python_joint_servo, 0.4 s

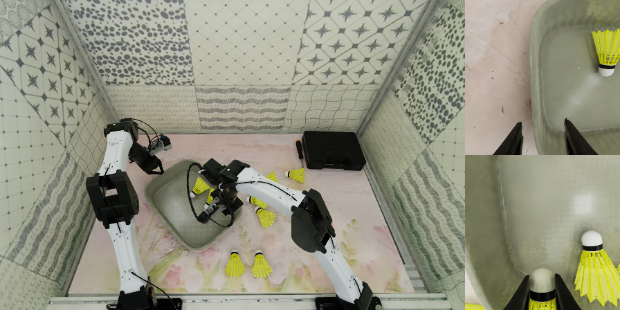R joints 50 134 123 -71 -4 -83, 304 79 67, 2 15 -99, 72 68 11, 25. L joints 11 132 127 -81 21 58, 464 340 102, 10 -35 -93, -73 -66 17, 42. Camera -104 49 878, 64 0 -77, -1 -100 0
right.servo_j([0.880, 2.337, 2.145, -1.233, -0.071, -1.449])
right.gripper.move(0.025)
left.servo_j([0.200, 2.308, 2.211, -1.416, 0.371, 1.006])
left.gripper.move(0.042)

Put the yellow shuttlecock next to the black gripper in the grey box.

right.servo_j([0.897, 2.386, 2.075, -1.110, -0.094, -1.481])
right.gripper.move(0.017)
